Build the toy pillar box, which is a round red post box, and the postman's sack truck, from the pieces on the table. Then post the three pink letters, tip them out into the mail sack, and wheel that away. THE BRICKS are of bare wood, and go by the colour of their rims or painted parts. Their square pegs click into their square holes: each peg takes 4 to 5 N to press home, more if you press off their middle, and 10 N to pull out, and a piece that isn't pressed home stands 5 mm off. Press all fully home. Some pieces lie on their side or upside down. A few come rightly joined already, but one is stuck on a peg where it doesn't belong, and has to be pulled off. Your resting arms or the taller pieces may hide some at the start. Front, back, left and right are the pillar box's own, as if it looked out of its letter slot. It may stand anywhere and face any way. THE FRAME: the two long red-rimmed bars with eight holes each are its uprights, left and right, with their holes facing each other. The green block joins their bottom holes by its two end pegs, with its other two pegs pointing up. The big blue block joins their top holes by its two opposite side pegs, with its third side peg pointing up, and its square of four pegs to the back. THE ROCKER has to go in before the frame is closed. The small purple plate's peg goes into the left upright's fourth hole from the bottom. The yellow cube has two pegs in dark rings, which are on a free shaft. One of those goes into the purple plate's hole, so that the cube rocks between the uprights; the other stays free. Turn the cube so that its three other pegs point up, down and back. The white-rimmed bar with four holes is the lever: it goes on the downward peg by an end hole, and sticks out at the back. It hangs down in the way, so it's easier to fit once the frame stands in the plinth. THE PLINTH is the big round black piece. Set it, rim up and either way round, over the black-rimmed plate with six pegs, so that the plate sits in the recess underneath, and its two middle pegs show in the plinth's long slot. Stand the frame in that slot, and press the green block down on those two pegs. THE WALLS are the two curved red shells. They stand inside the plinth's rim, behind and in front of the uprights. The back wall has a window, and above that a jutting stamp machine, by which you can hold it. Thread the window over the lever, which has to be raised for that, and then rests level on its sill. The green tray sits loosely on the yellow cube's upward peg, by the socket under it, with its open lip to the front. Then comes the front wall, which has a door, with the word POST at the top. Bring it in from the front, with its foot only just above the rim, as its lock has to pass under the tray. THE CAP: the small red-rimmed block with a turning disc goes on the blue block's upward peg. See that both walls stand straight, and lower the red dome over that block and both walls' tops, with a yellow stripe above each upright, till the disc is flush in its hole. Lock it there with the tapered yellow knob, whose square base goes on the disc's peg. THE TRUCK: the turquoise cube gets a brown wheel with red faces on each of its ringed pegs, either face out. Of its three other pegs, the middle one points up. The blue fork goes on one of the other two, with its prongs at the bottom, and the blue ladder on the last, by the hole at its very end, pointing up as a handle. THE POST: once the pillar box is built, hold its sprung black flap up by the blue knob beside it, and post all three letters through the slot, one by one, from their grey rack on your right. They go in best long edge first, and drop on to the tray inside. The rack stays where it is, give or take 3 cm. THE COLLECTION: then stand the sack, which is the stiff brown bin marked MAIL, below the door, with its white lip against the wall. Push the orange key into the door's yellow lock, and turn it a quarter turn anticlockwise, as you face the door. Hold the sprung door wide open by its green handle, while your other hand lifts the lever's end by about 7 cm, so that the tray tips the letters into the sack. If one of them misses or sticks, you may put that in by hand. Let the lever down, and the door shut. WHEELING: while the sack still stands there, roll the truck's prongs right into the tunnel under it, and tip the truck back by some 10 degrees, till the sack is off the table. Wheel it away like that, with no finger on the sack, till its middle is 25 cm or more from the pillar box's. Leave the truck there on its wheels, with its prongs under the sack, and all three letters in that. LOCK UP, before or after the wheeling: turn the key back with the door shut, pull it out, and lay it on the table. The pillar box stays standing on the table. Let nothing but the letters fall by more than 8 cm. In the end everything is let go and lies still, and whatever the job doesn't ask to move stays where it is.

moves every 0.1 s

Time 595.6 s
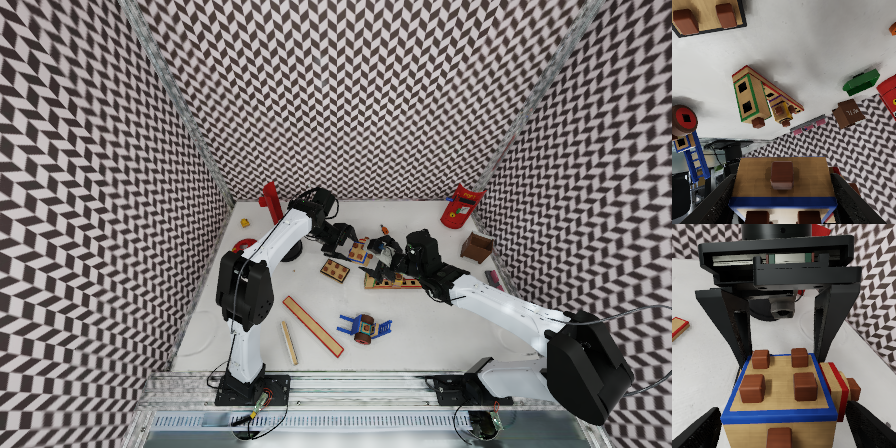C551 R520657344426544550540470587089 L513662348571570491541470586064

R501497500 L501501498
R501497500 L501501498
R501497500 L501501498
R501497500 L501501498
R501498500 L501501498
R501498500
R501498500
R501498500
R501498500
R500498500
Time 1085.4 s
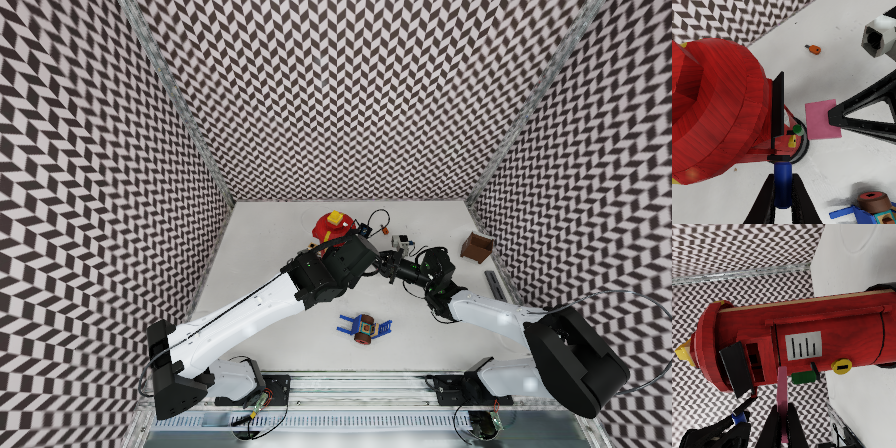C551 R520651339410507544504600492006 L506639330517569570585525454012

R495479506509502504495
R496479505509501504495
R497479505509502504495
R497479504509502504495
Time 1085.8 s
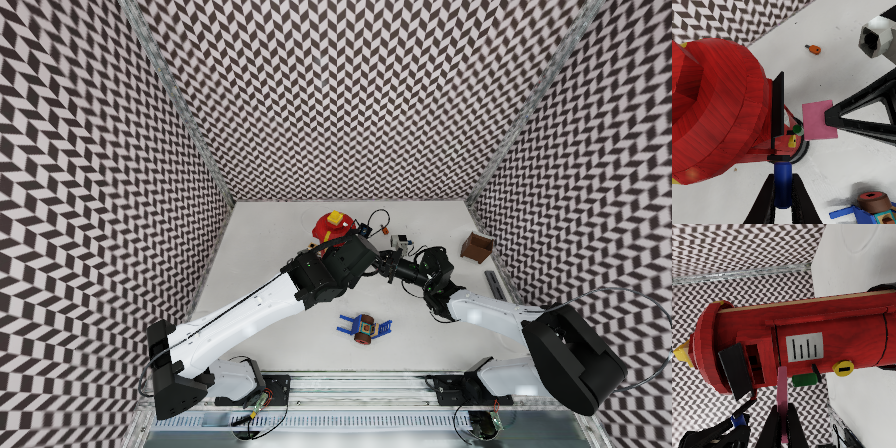C551 R519650340411507544504600492006 L506639330517569570585525454012

R498479504508502504495
R498479504508501504495
R498480504508501504495
R498480504508501503495
R498480504509501503495
R498480504509501503495
R498481504508501503495
R498481503508501503495
R498481503508501503495
R498481503508501503495
R498481503508501503495
R498481503508501503495
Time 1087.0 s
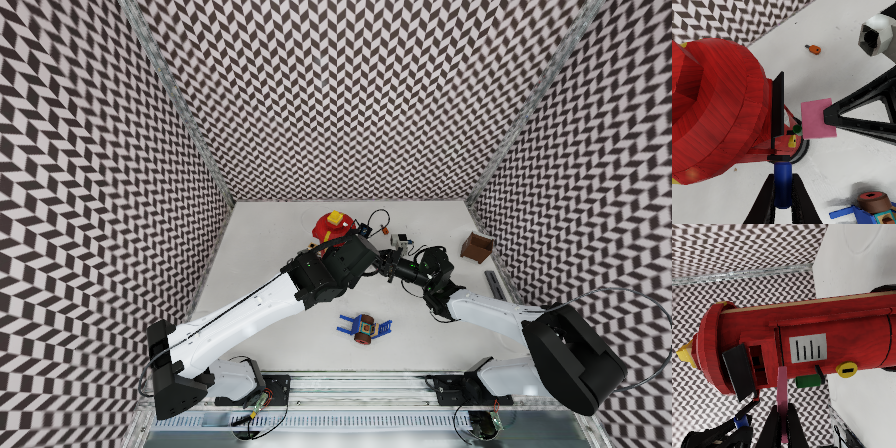C551 R519649340411506544503600493006 L506639330517569570585525454012

R498482503508501503495
R499486502507501502495
R499492501505501501495
R500495501503501501495
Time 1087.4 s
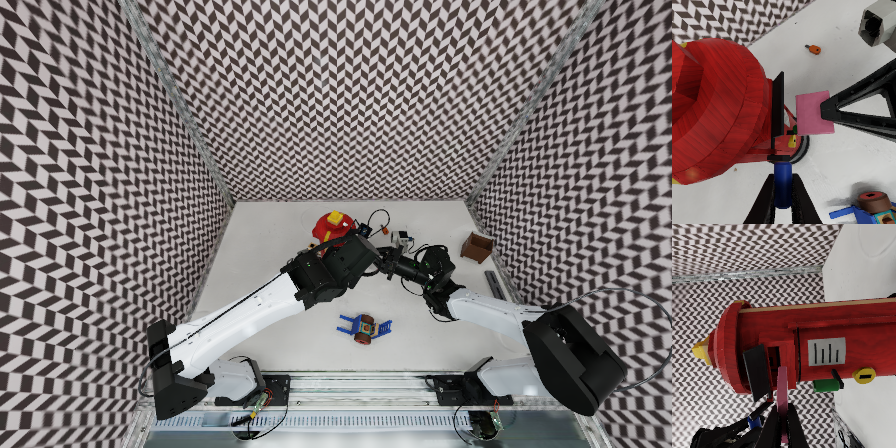C551 R519646341411502545501600497006 L506639330517569570585525454012

R500497500
R500497500
hold
hold
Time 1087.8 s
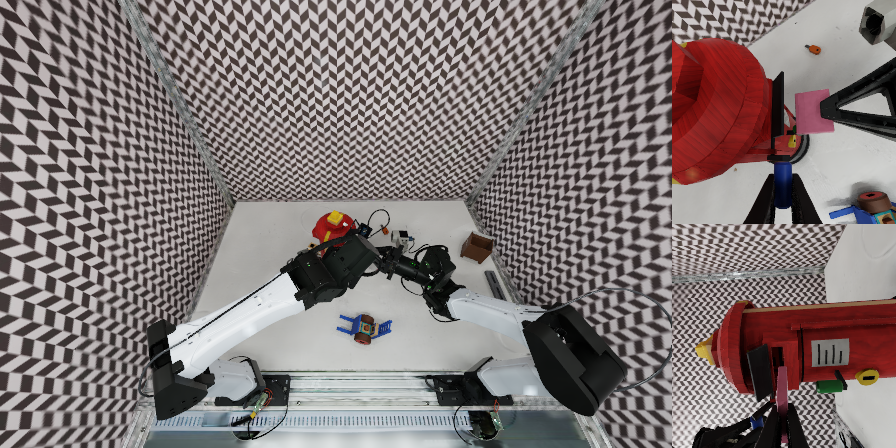C551 R519645341411501545500600498006 L506639330517569570585525454012

hold
R499499501
R499499502500501500495
R498498503500501501495
R497497505500502501495
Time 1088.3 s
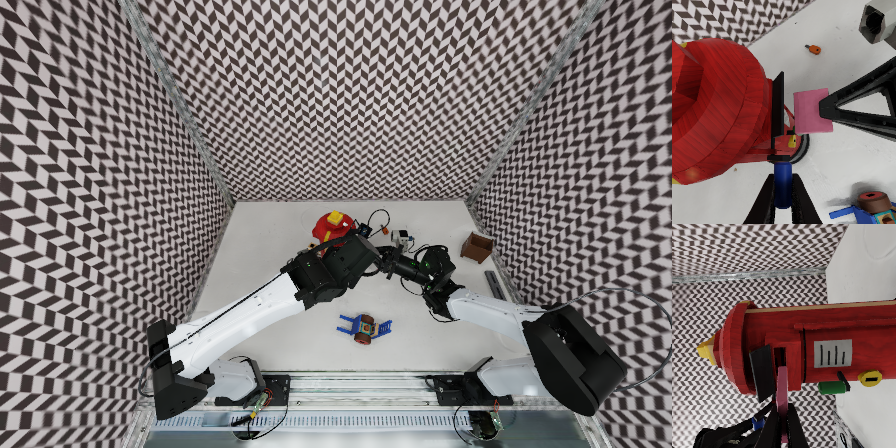C551 R519645341411500546500600499006 L506639330517569570585525454012

R496498505
R495499505
R495500505
R496501505
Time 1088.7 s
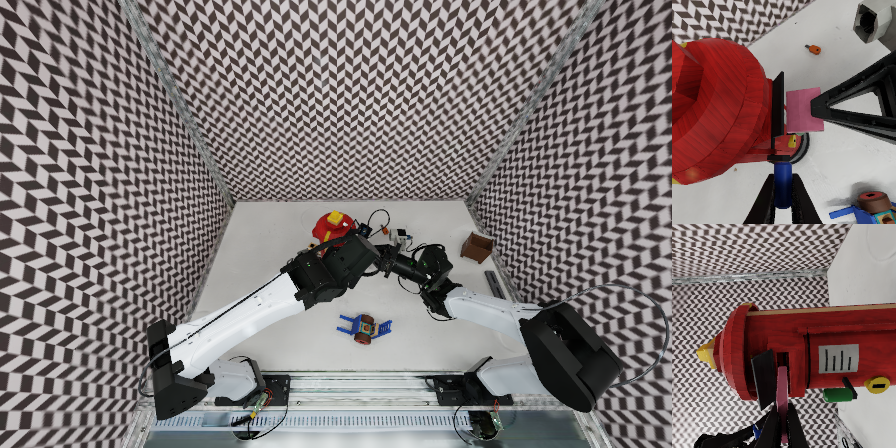C551 R517644342412500547500600499006 L506639330517569570585525454012

R497501504
R498500503
R498500502
R498500501
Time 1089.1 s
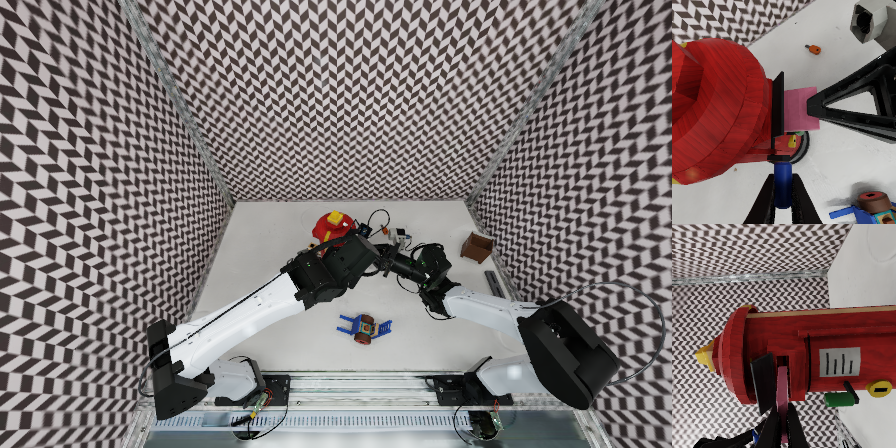C551 R516644343412500547500600499006 L506639330517569570585525454012

hold
hold
hold
hold
hold
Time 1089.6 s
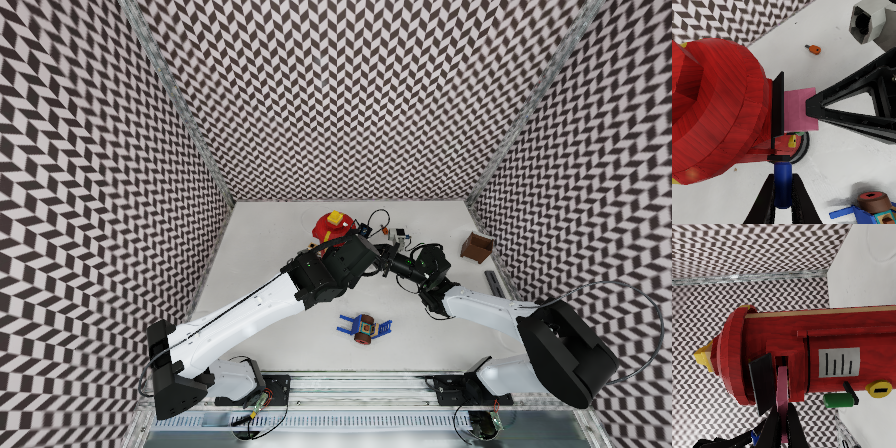C551 R516645343412500547500600499006 L506639330517569570585525454012

hold
hold
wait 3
R500500501
R499500501
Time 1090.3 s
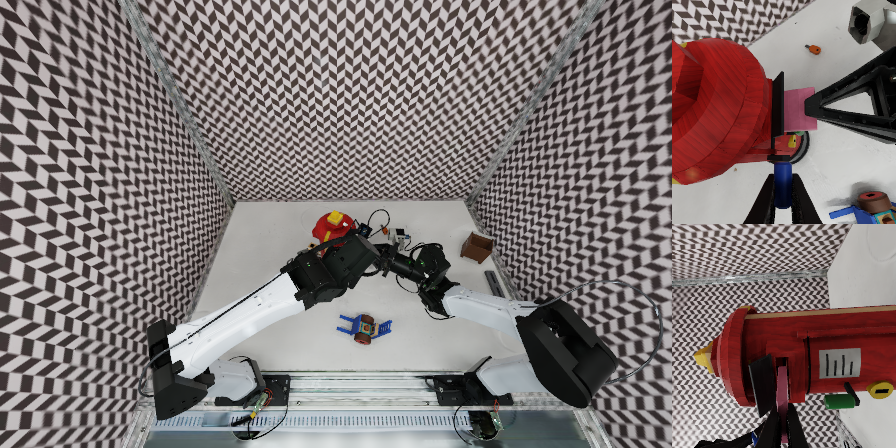C551 R516645343412500547499600499006 L506639330517569570585525454012

R498500501
R498500501
hold
R499500501
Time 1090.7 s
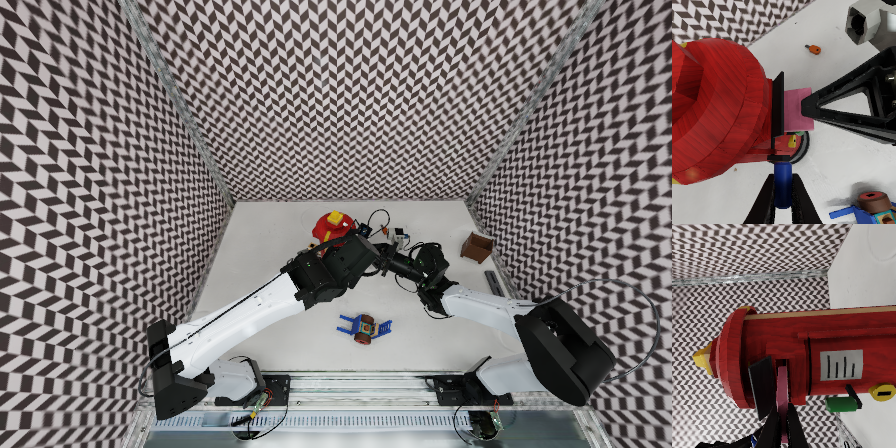C551 R515645343412500547499600499006 L506639330517569570585525454012

hold
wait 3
R499501501
R497501502
R496501503
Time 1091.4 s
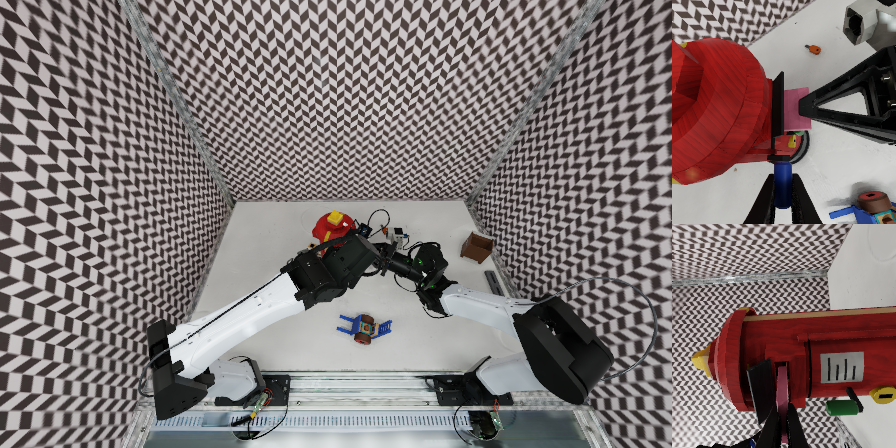C551 R515645344412500547499600499006 L506639330517569570585525454012

R496500502501501499495
R497500502
R498500501
R499501502
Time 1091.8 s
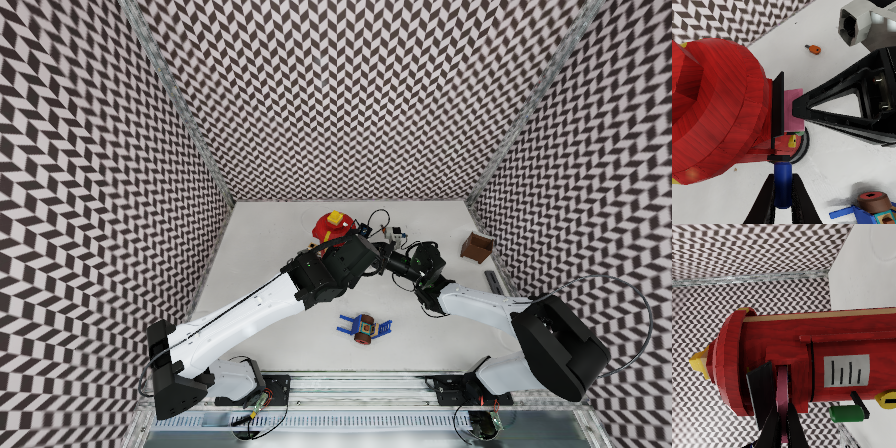C551 R514644344412500548499600499006 L506639330517569570585525454012

hold
hold
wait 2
R499501501
R498500502500500500495
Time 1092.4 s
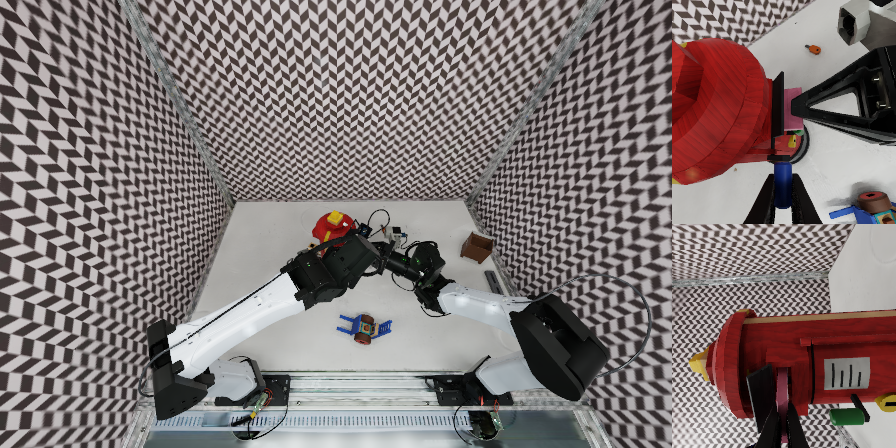C551 R513644345412500548499600499006 L506639330517569570585525454012

R495501503
R494501503
R494501503
R494500503
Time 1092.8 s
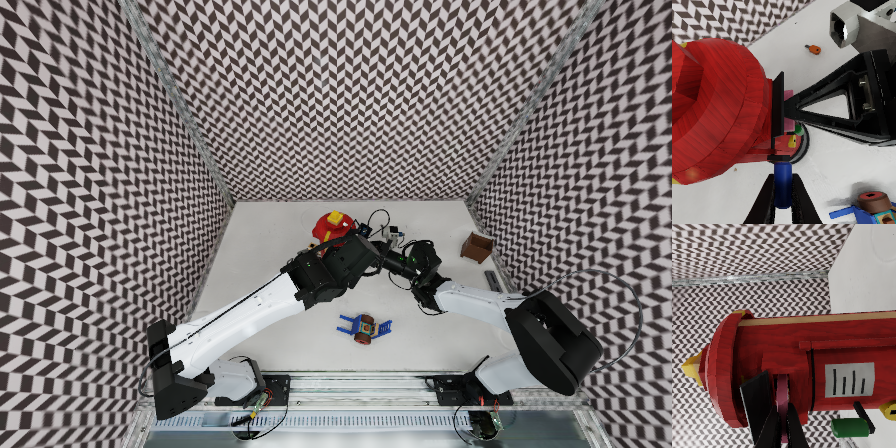C551 R512645345412500548500600499006 L506639330517569570585525454012

R495500503
R496500503
R498500502
hold
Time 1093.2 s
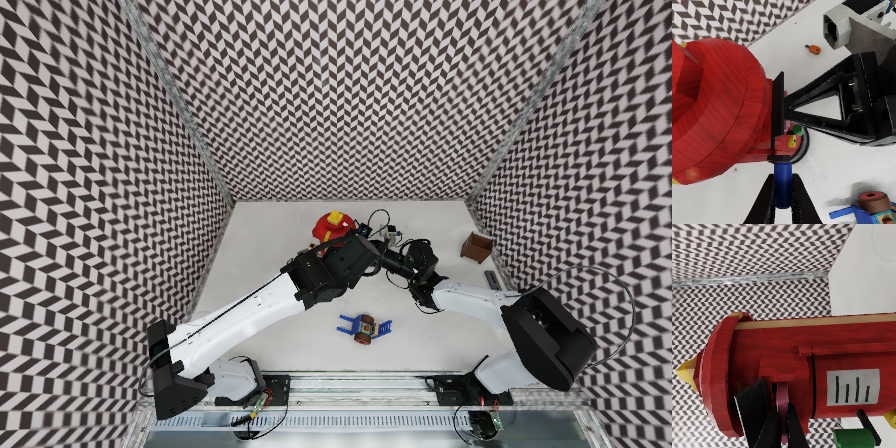C551 R510645346412500548500600499006 L506639330517569570585525454012

hold
hold
R500499500500501500514
R500500500500501500507
hold
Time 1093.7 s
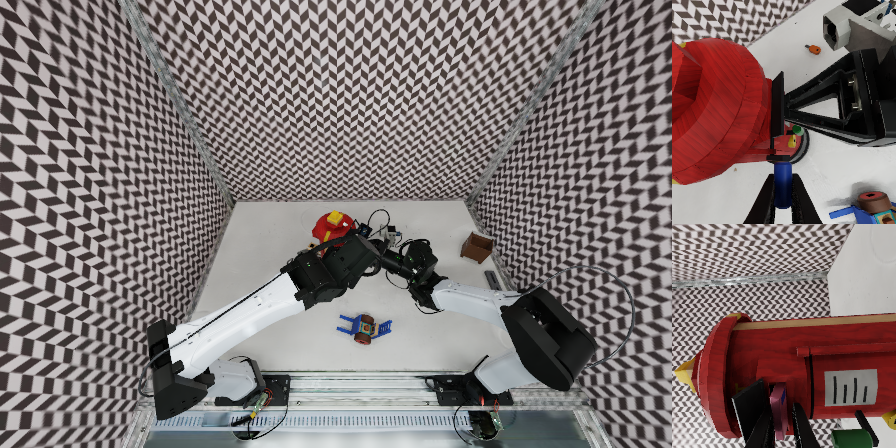C551 R510645346413500548500600499014 L506639330517569570585525454012

hold
R501499500
R502499500
R503499500
R505499500
R507499498501500501506
R509499497501500501506
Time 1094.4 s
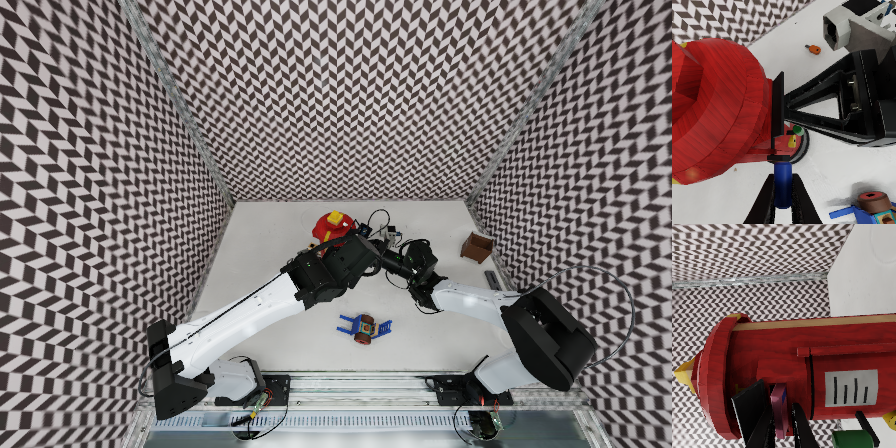C551 R510645346413501549500600499016 L506639330517569570585525454012

R511499494
R513497493
R513497493
R512497492
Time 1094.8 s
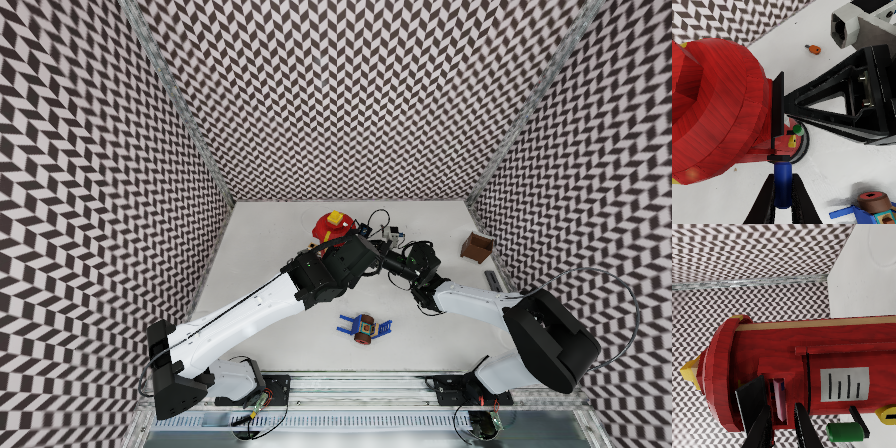C551 R512645346413500550499600499018 L506639330517569570585525454012

R512497491
R513499490
R513499490
R513499490
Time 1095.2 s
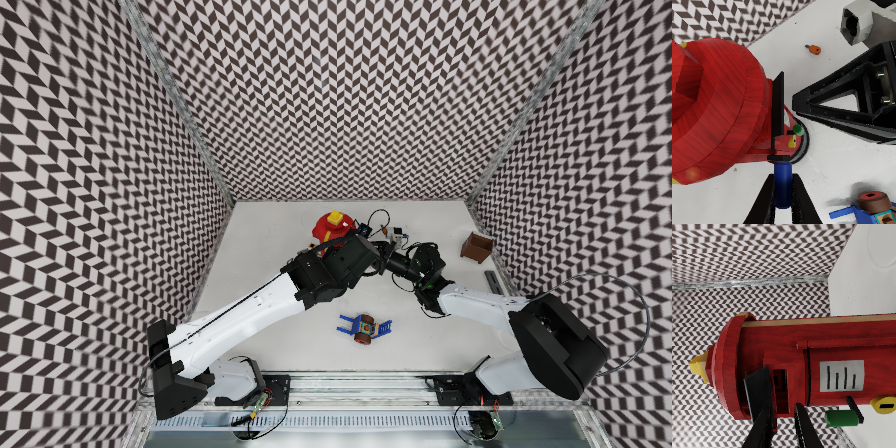C551 R515645345413499550499600500018 L506639330517569570585525454012

R510499492
R508499493
R506500494
R505500494
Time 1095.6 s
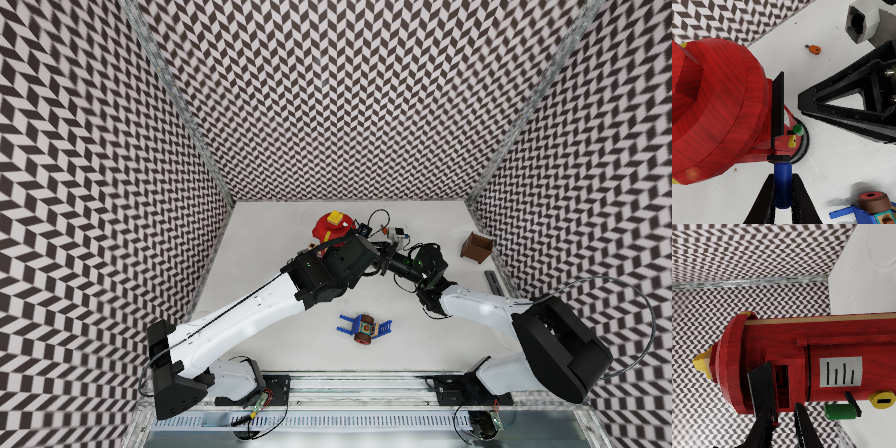C551 R515645344413499549499600500018 L506639330517569570585525454012

R506500494
R506500494
R505500494
R505500495
R506500495
R505500495
R505500495
R505500495
R506500495
R505500495
R505500496
R503499496
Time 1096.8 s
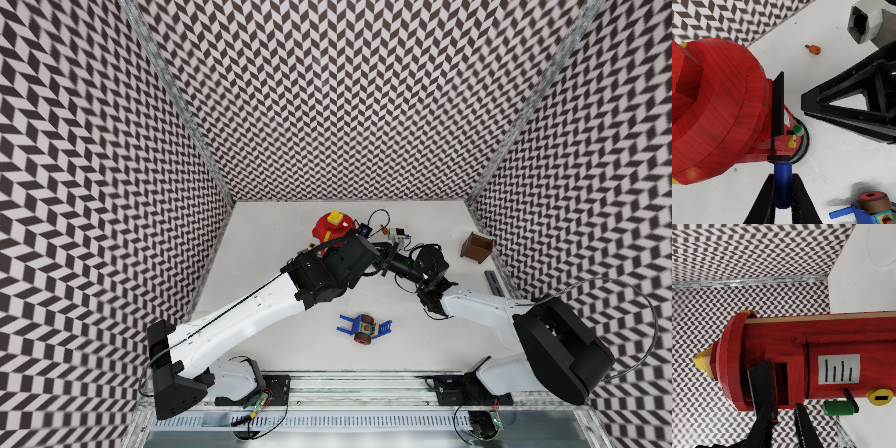C551 R516645344413499549499600500018 L506639330517569570585525454012

R503500496
R504500496
R504500496
R503500496
R503499497
R503499497
R503499497
R503499497
R503499497
R503500497
R502501498
R501501499
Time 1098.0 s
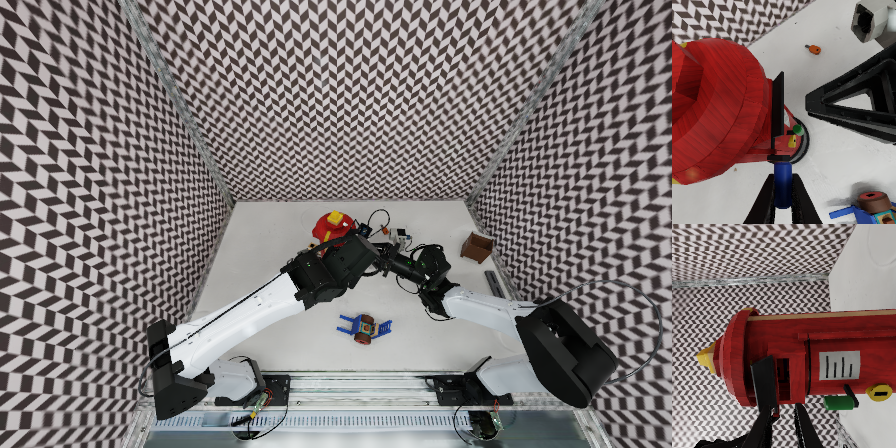C551 R517645343413499549499600500018 L506639330517569570585525454012

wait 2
L501500499
L503501498
L503502498
L504502498
L505504498
L506505497
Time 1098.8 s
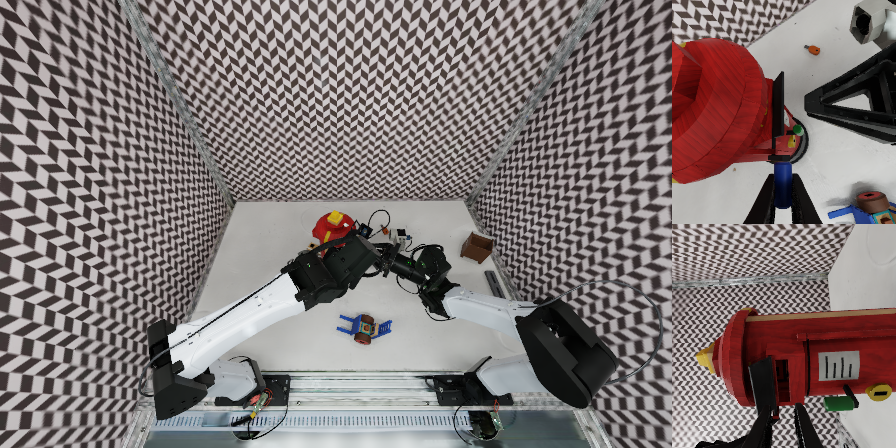C551 R517645343413499549499600500018 L506639330517569570585525455012

L506507498
L506508498
L506510498
L505511498
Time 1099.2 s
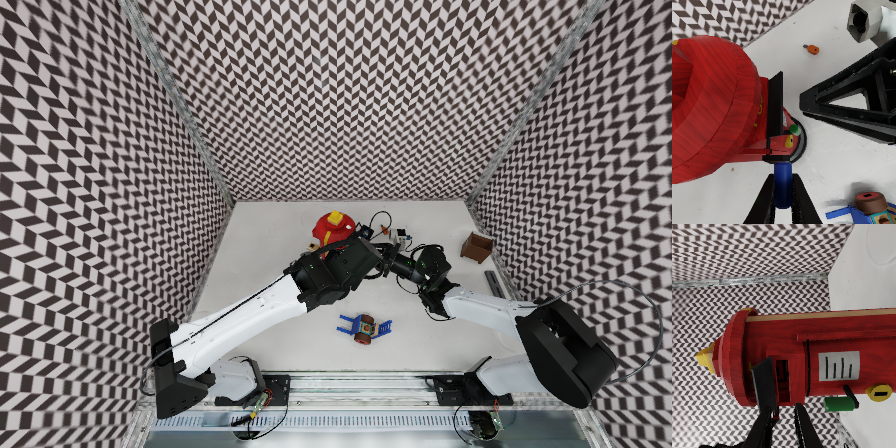C551 R517645343413499549499600500018 L507640330517569570585525455012

L504512499
L502512500
L500512501
L499511502
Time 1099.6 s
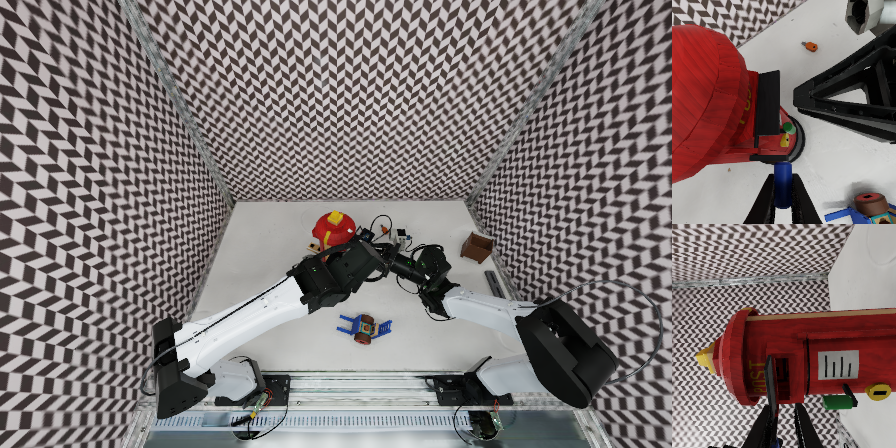C551 R517645343413499549499600500018 L507643329517569570585525454012

L498510503
L498508502
L497507502
L496506502
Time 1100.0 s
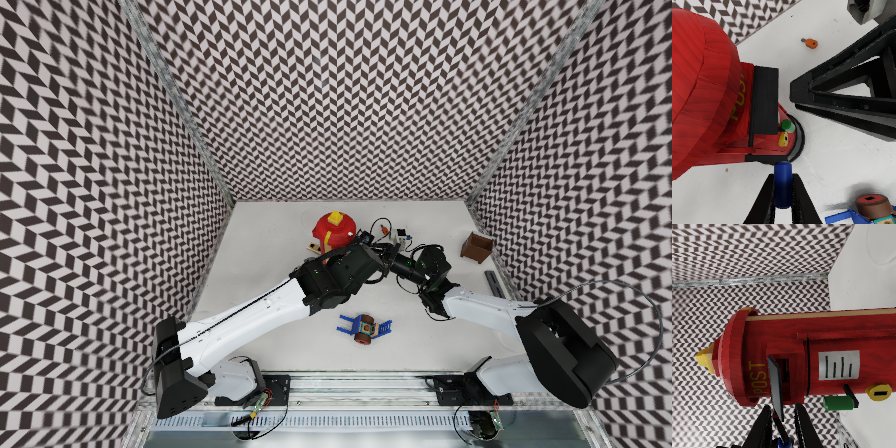C551 R517645343413499549499600500018 L507646330517570570585526454012

L495506503
L495504503
L494503503
L494503503
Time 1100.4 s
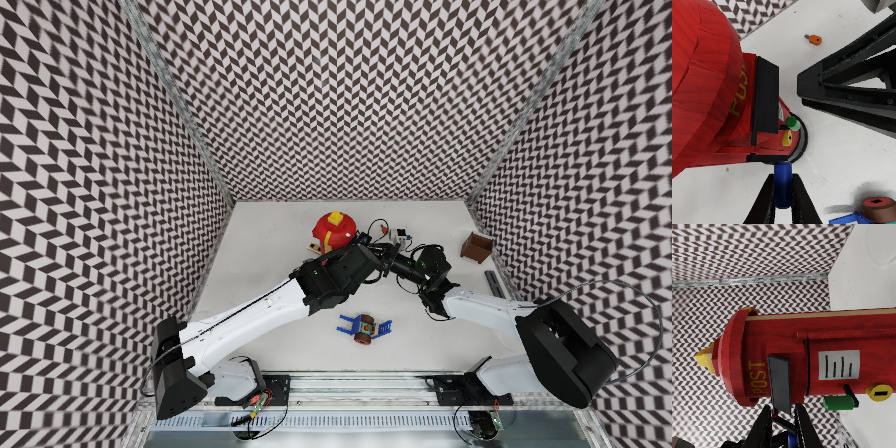C551 R517645343413499549499600500018 L506648331515570570586526455012

L494502503
L495502502
L496501502
L496500502
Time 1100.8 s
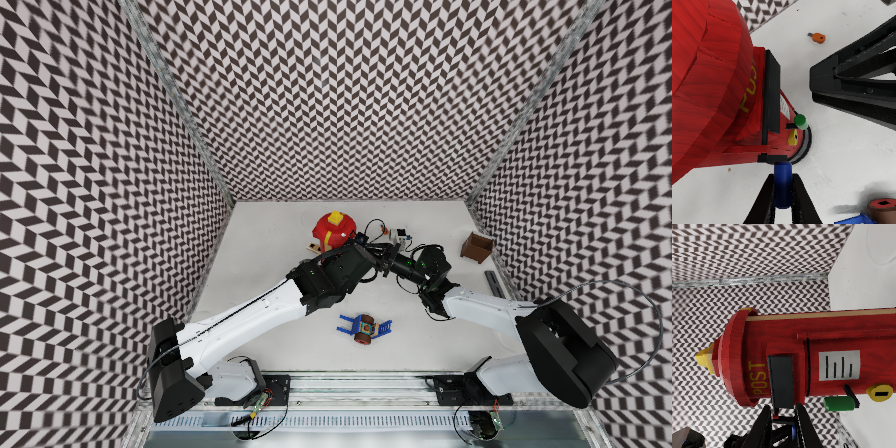C551 R517645343413499549499600500018 L504649331515569570586526456012

L496500502
L497500501
L498500501
hold
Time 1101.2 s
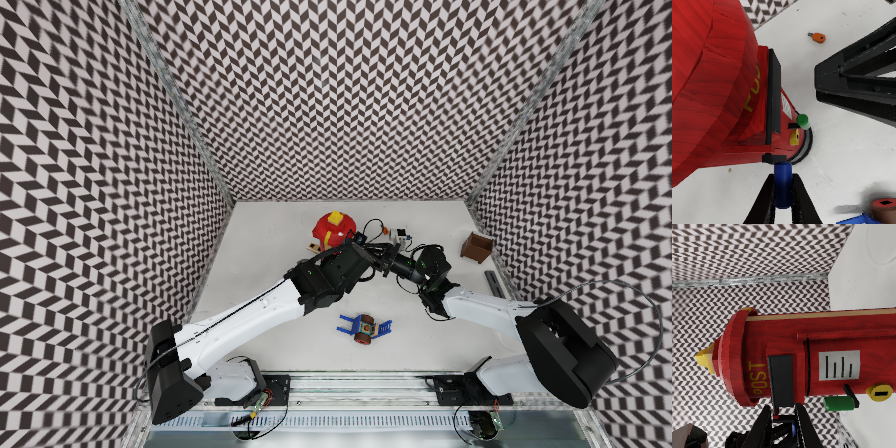C551 R517645343413499549499600500018 L504649332516569570585526455012

hold
hold
hold
hold
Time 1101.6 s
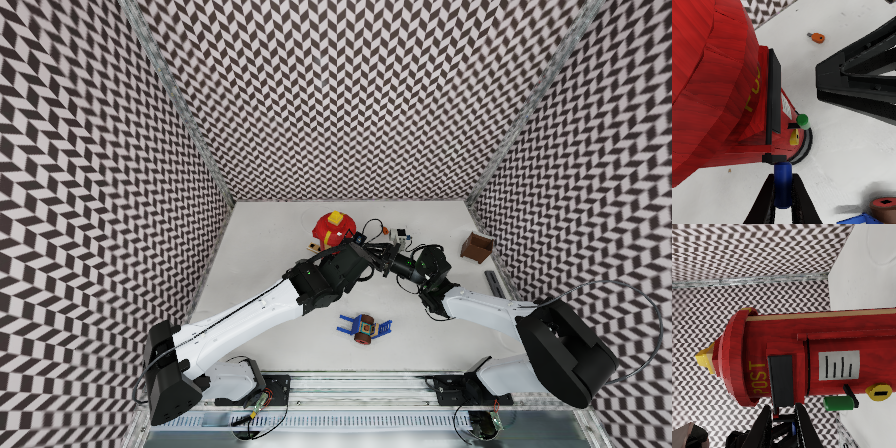C551 R517645343413499549499600500018 L503649332517570570585526454012

hold
hold
hold
hold
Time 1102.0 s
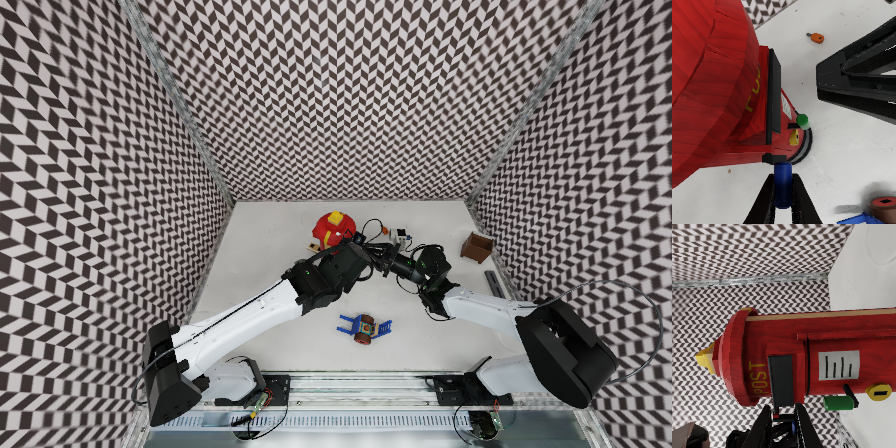C551 R517645343413499549499600500018 L503649332517570570585525454012

L500500501500499500540
L500500500500499500540
L500500500500500500529
L500501499500500500507
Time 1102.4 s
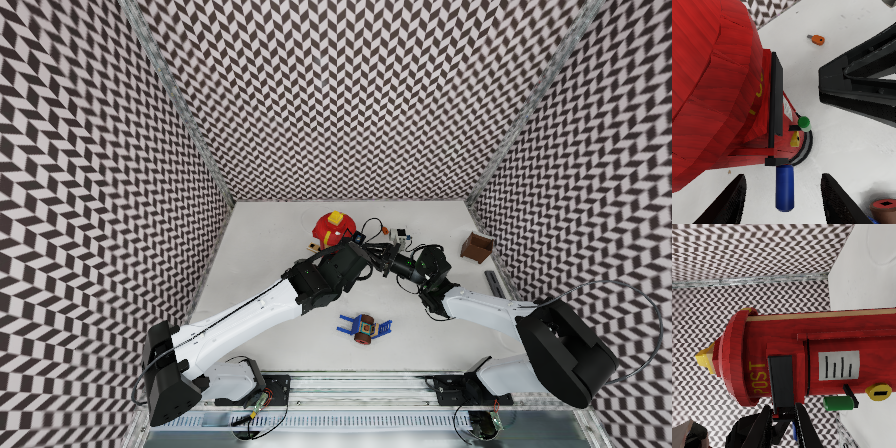C551 R517645343413499549499600500018 L503649332517569570586525455055

hold
hold
hold
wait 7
R504502504501502499500
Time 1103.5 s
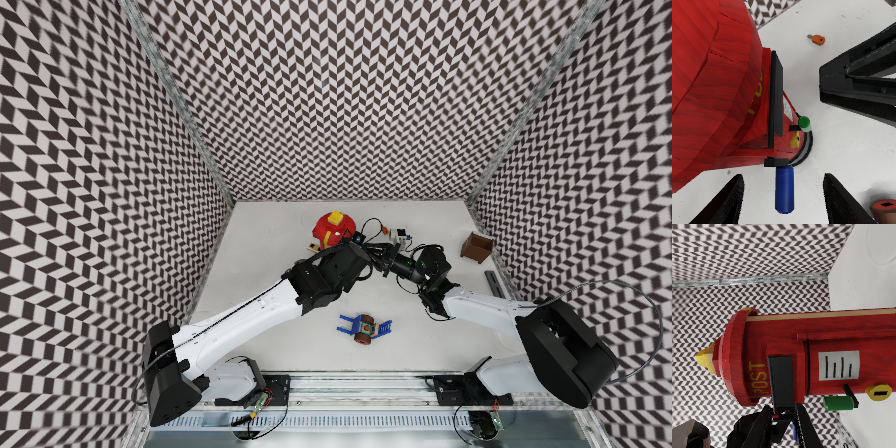C551 R517645343413499549499600500018 L503649332517569570586525455056

R507503507502504498500
R512506512504507496500
R515508515506508495500
R522511521508512492500
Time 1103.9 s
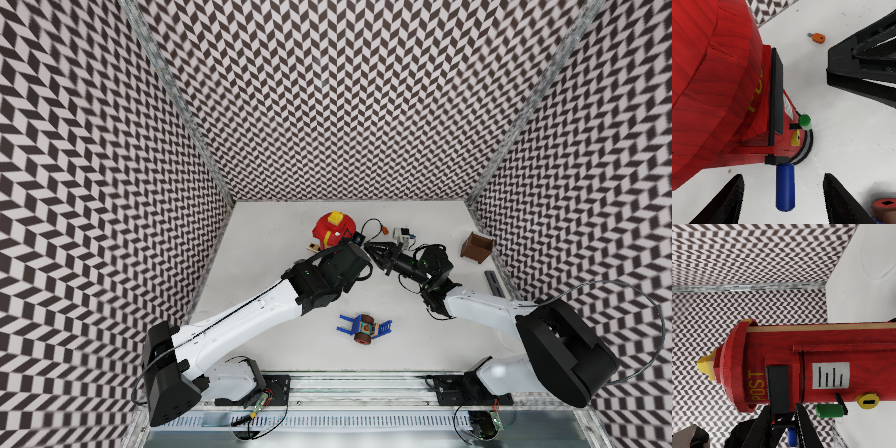C551 R520646346415500553502600503018 L503649332517569570585525454056

R528514526510515490500
R539521533512520485515
R547525537513523482515
R554530538513525478521
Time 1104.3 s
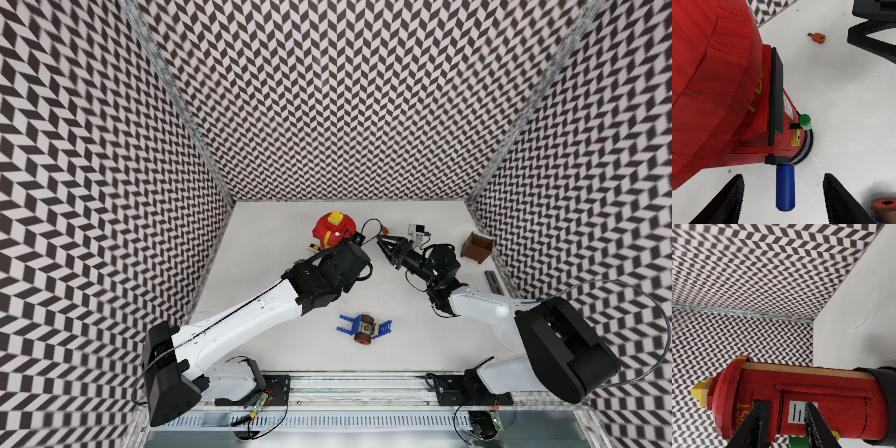C551 R533650355427503568515598512035 L503649332517569570585525454056

R557531537513525476514
R560530532512525474520
R562529529511525473514
R564529524509525471521
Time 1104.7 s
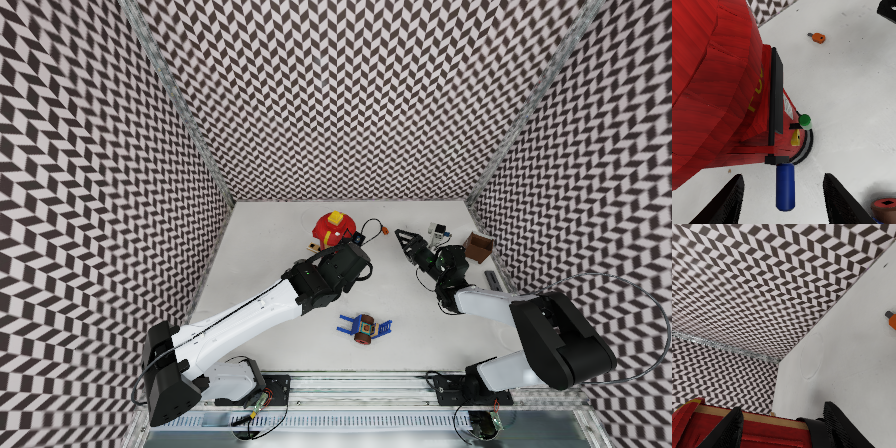C551 R552657364448509585541590516062 L503649332517569570585525454056

R565529522508524471514
R567529517506524470521
R568529513504524469514
R568527508502523468512
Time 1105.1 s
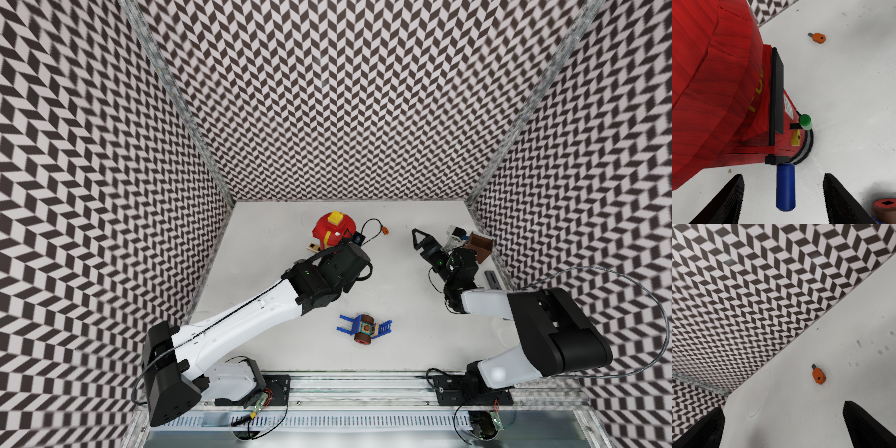C551 R574665369473515595567574507086 L503649332517569570585525455056

R568526504500523468506
R569527499497522468500
R568528496495522468500
R565526492493521469500
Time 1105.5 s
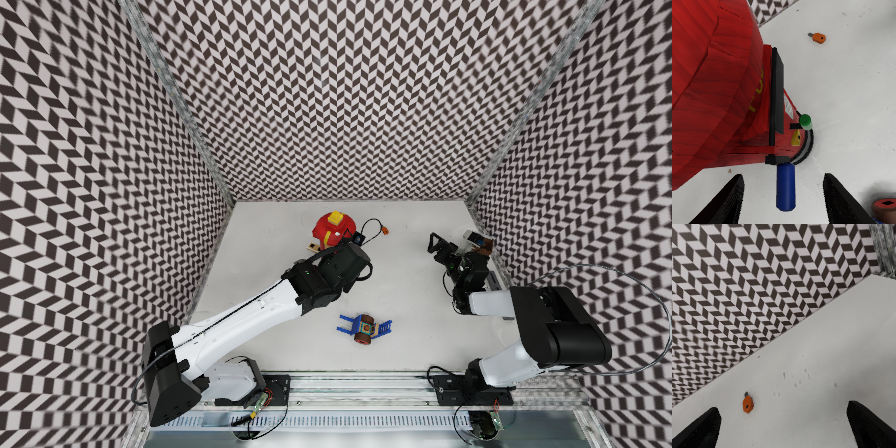C551 R595671368501520598585551489090 L503649332517569570585525455056

R561525489492520471500
R554522487492517474500
R549520486491515477500
R541517486491513480500
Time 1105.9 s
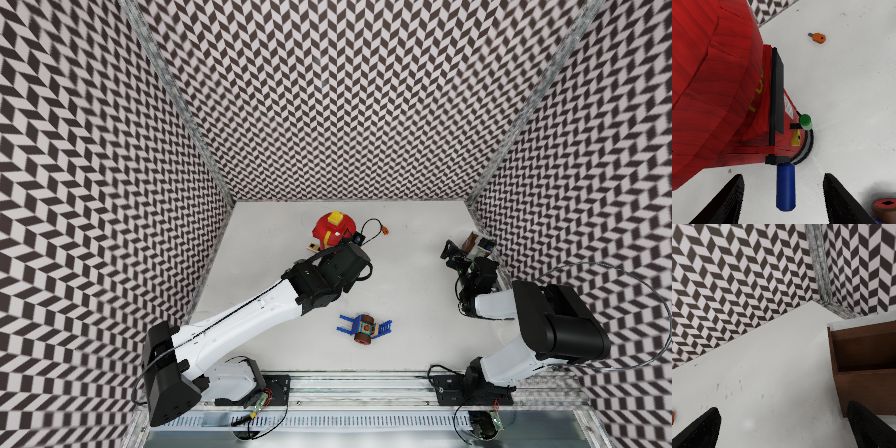C551 R612676364523524594592528471090 L503649332517569570585525455056

R535515487492512482500
R529515488492510485500
R527515489492509487500
R524513490493508489500
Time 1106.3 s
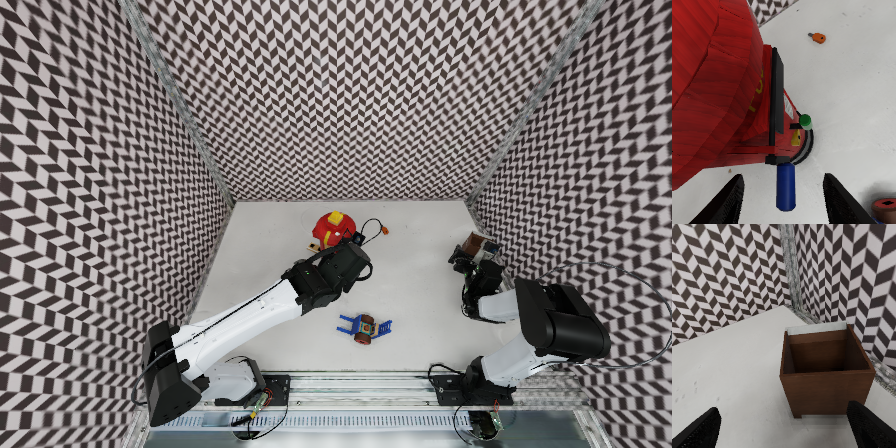C551 R620679361535525590591513461090 L503649332517569570585525455056

R521512491493507490500
R517513491493506492500
R515512491494506493500
R513512496495505495500
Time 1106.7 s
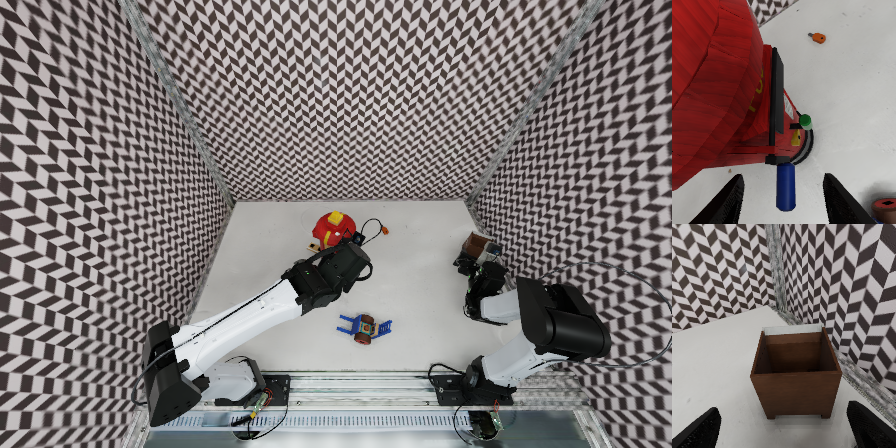C551 R625680359541526587590504457090 L503649332517569570585525455056

R511512501496503497500
R509511505496502498500
R508508508498502499500
R506505510
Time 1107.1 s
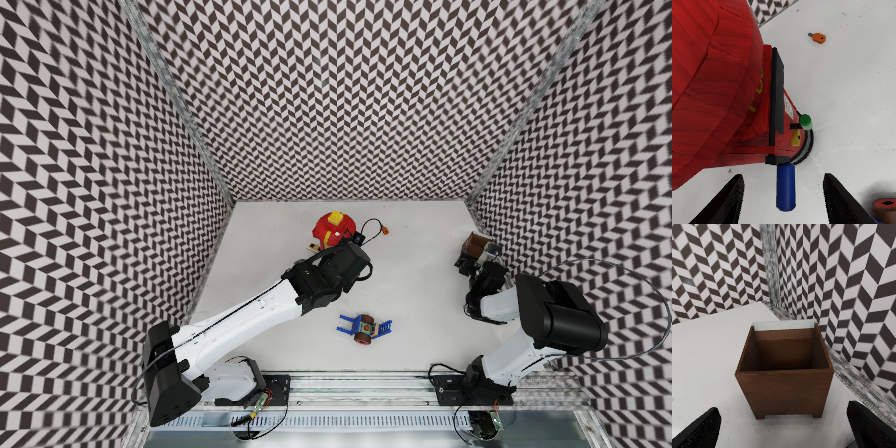C551 R627682359543528586589501455090 L503649332517569570585525455056

R506506509
R506506507
R506505507
R504504506
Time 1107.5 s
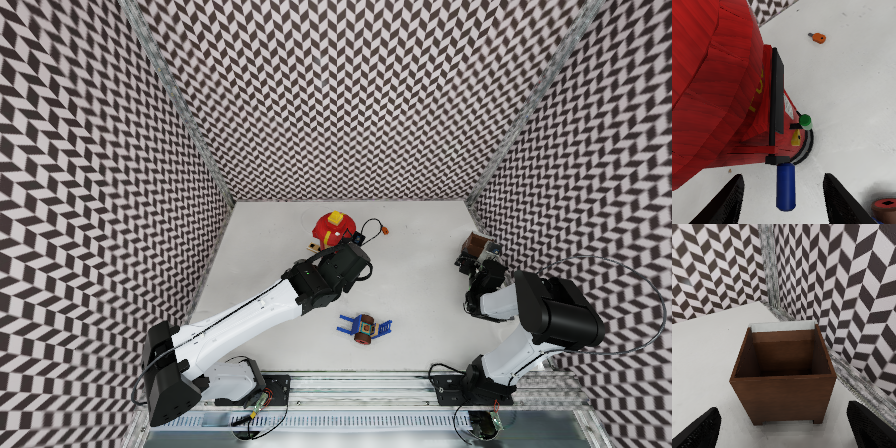C551 R628682360543528586589501455090 L503649332517569570585525455056

R503504505
R503504504
R503504504
R503504504
R502504504
R502504504
R502504504
R502504504
R502504504
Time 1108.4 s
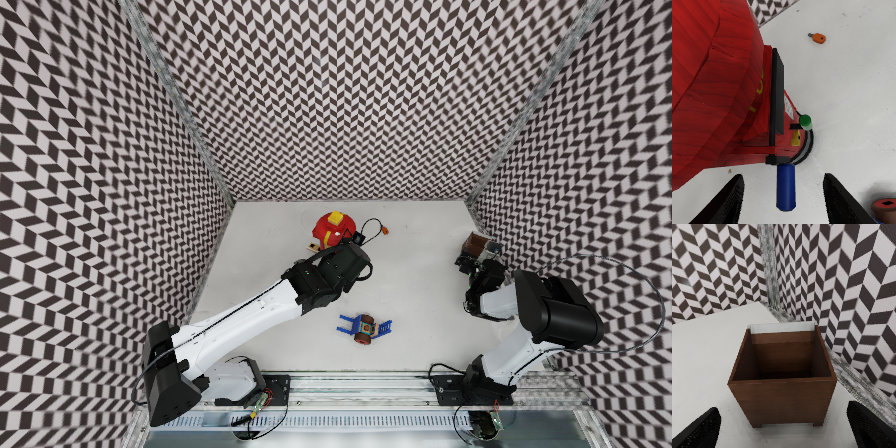C551 R629683361543528586589501455090 L503649332517569570585525455056

R502503503
R501502502
hold
hold
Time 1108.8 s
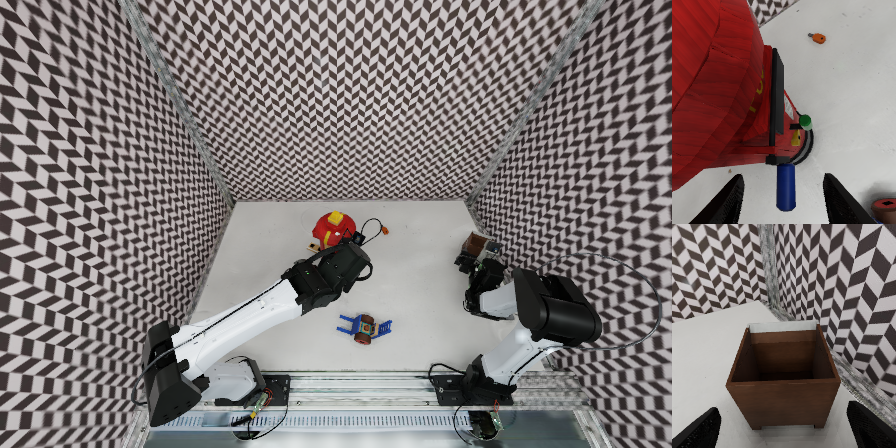C551 R629683362543528586589501455090 L503649332517569570585525455056

hold
R502501501
R503501503
R504503505
R506503508500501499500
